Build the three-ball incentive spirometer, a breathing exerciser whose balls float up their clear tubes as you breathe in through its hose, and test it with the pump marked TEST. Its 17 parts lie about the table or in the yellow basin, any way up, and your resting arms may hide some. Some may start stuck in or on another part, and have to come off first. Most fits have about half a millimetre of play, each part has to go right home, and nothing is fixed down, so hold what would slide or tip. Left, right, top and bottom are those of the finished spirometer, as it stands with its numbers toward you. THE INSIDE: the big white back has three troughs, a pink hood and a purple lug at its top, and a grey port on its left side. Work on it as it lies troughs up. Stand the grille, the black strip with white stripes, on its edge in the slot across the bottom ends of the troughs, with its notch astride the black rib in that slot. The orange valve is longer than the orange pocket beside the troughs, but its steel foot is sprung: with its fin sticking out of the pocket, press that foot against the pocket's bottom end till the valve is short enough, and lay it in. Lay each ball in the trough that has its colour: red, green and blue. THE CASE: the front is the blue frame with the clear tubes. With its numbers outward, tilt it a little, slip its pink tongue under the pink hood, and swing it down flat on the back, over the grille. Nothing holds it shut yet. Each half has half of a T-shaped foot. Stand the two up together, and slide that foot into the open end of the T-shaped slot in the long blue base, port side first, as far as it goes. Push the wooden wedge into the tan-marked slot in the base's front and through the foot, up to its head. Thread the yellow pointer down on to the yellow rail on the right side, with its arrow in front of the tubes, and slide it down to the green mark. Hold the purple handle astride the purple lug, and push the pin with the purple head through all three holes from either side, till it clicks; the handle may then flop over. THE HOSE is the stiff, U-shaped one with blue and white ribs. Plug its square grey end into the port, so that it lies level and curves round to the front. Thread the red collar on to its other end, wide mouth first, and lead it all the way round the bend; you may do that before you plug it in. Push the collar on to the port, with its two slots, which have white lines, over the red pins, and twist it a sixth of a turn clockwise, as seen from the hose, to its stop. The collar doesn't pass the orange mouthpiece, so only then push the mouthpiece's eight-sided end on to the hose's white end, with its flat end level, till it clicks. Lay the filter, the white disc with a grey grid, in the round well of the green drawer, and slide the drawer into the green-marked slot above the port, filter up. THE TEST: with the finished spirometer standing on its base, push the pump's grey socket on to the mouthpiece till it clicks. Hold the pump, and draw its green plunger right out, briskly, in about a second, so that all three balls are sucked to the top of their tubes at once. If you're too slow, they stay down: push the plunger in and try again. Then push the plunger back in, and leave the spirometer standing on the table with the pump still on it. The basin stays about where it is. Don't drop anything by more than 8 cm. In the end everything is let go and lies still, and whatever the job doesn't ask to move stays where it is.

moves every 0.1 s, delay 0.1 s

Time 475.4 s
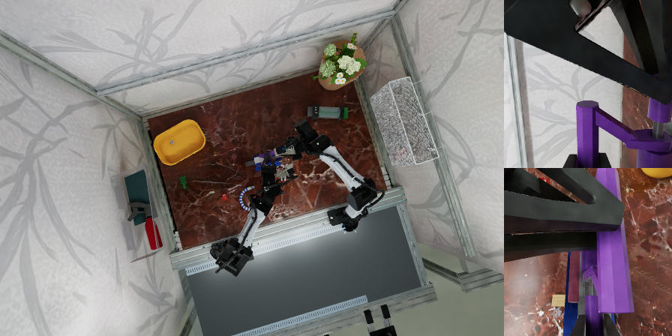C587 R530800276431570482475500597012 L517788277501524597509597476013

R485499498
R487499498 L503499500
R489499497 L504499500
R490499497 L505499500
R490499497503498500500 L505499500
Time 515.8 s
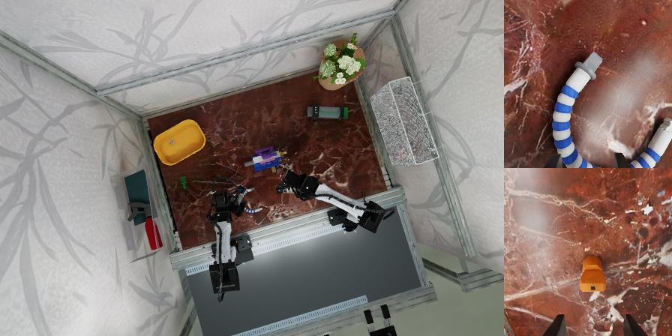C587 R556821240502600504479497598042 L488833223550583525579468449035

L504490520522529499500
L505490519522528499500
L505490517521528499500
L505491516521528499500
L504491516520528499500
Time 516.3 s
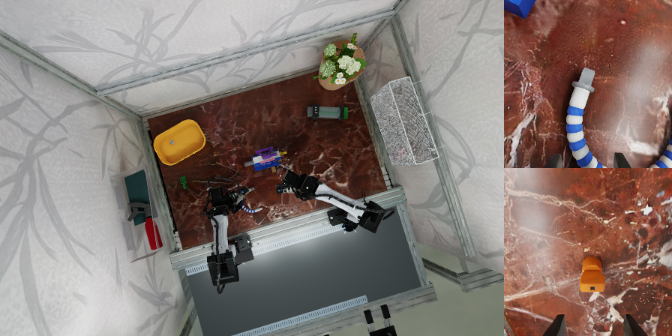C587 R556821240502600504479496598042 L488832228556579523560481422035

L504492514520528498500
L505492510515521498500
L506492507511514497500
L507492505508508497500
L506493505506505496500
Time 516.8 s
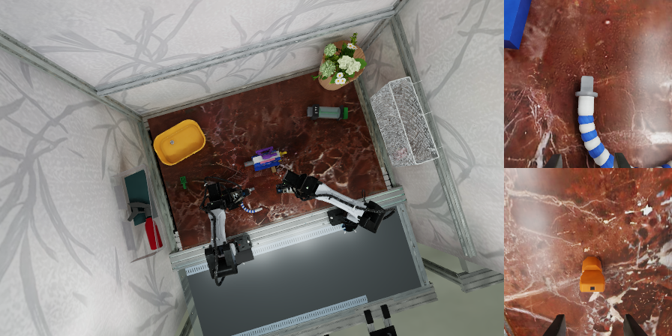C587 R556821240502600504479496598042 L487832232560577520539494408035

L506493505505503496500
L506493505504503496500
L504494505503502497500
L503496505502501498500
L502498503
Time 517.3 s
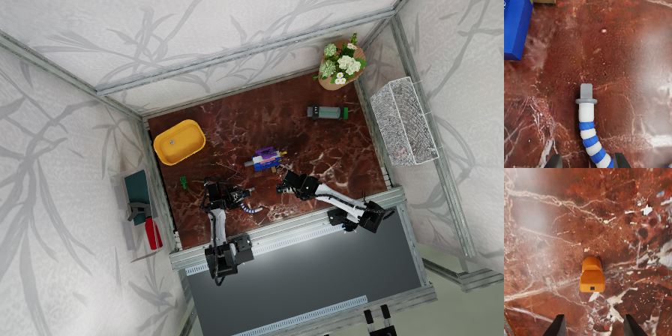C587 R556821240502600504479496598042 L488830233562575521536496407035

hold
hold
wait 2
L505507503
L509513505
L509512503
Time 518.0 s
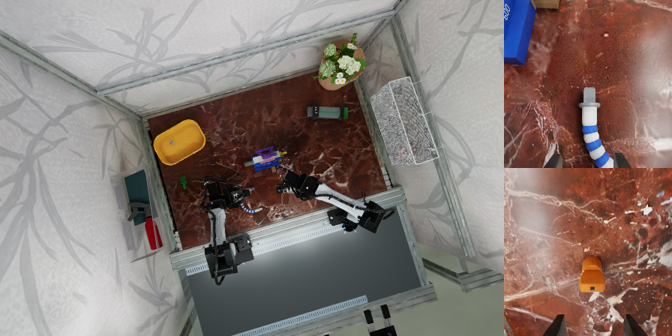C587 R556821240502600504479496598042 L489830234563574522535497407035

L509515501500500500500
L508515500
L509516500
L509515499
L507513500
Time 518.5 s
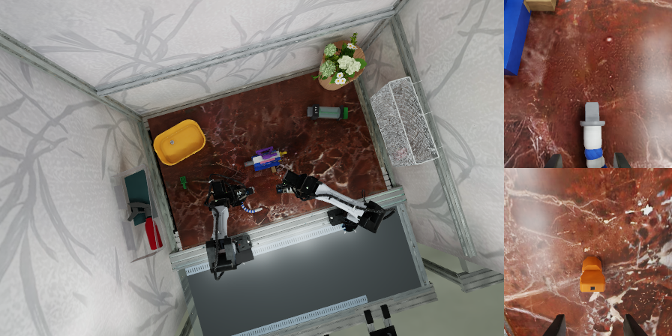C587 R556821240502600504479496598042 L493835236564574521534498406035

L505511499
L504511499
L505512498
L505512497498498501500
L503511496497498501500
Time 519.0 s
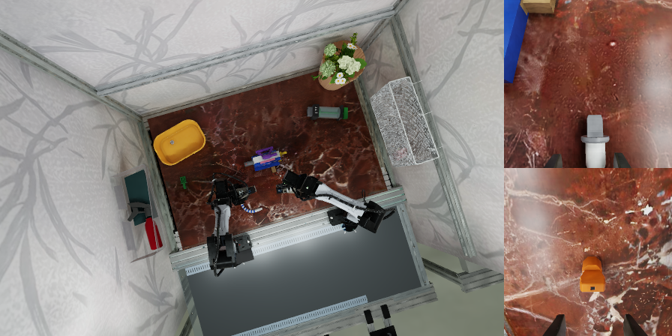C587 R556821240502600504479496598042 L495837237565573522534498406035

L501508496498498501500
L499507496498499502500
L499506495
L500506494498499502500
L500506494498499502500
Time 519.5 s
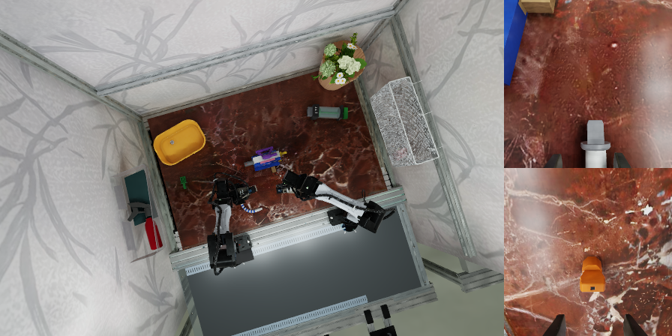C587 R556821240502600504479496598042 L496838237565573522535498406035

L499506494498499502500
L498504497
L498502500
hold
hold
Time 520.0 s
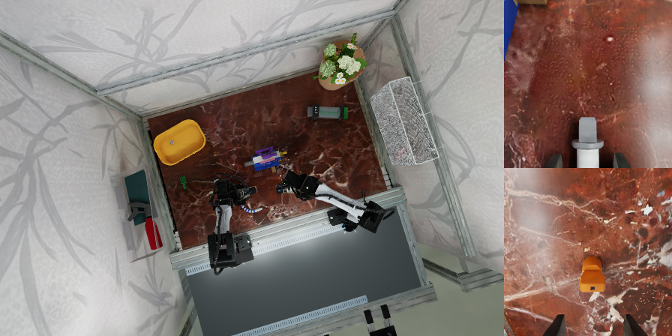C587 R556821240502600504479496598042 L496839236564574521535497407035

hold
L500499499500500500471
L501499499500500500471
L500499500500500500485
L500499500500500500492
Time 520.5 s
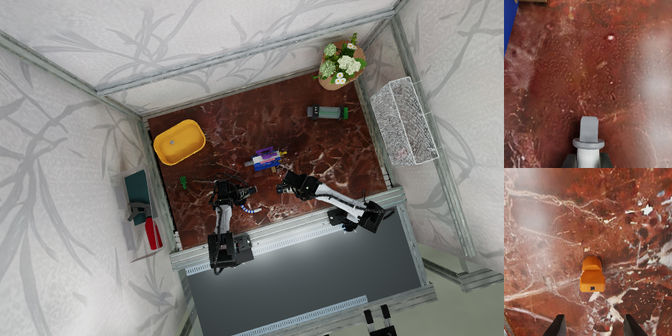C587 R556821240502600504479496598042 L496840236563574521536496407015

L500499500500500500492
L500499500500500500492
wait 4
R513500506499500501513 L500491501
R527501512499500503513 L500483501
R538501516499500505507 L500475501
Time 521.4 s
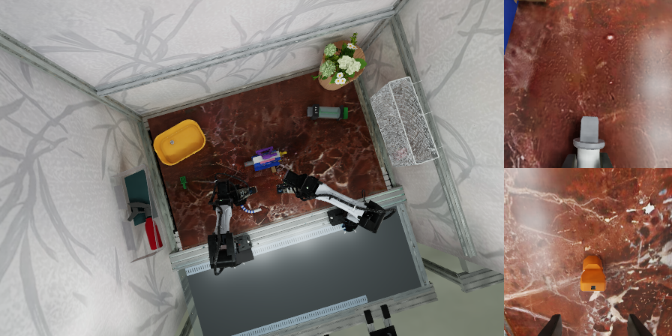C587 R558821240502600504479497598051 L496839236563575521536496407015

R525498513499499505500 L500479503
R517499517498497511500 L498472505
R514502523496495517500 L497467505499500498490
R513504519496496515500 L497470505
R504501518497495517500 L489478515501498496490
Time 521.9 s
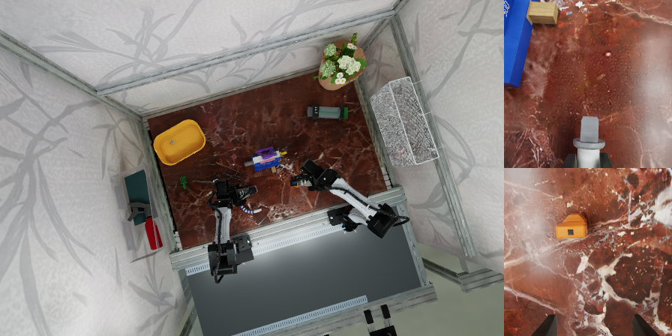C587 R572822248494600501483498599054 L496830237563575522536497407015

R492500514497493518500 L480489522500496493490
R491501515496494520500 L475492530500495490490
R492501518496495520500 L475497534502496489490
R490502517496495521500 L477499534503496488490
R488504515495494520500 L478501534503497488490
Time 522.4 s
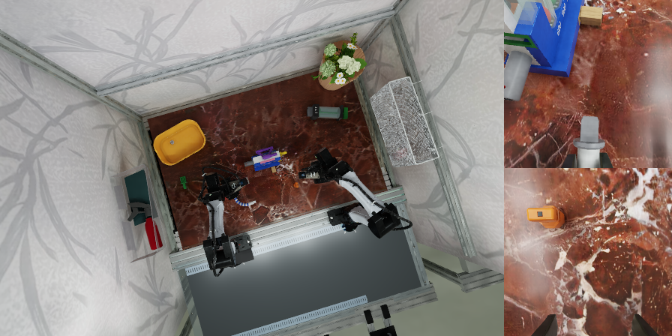C587 R574822256474597498481497598054 L486827247565571527543495410015

R487505514494495521500 L479506535504497488490
R486505515494495521500 L479510536505497488490
R486503514495496521500 L481513533505497489490
R483503517494496523500 L497509530504498491490
R481501520494496526500 L512503529505500493490
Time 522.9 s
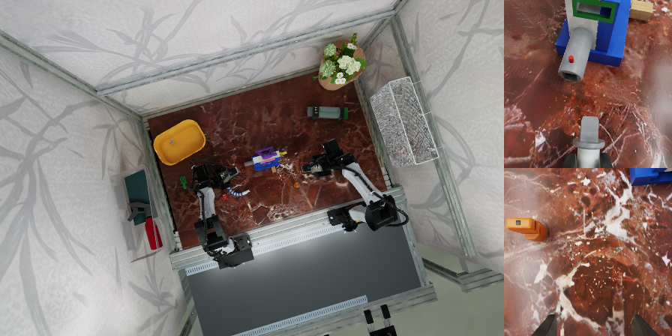C587 R572824262455589492479499598054 L477833258570564531548491413015

R479501524494496529500 L514497521504500495490
R476497528495496531500 L511496515503500495490
R473494528496496532500 L504497510502499495490
R472492527496496533500 L502498508502500495490
R470492525495497533500 L502498506501500496490
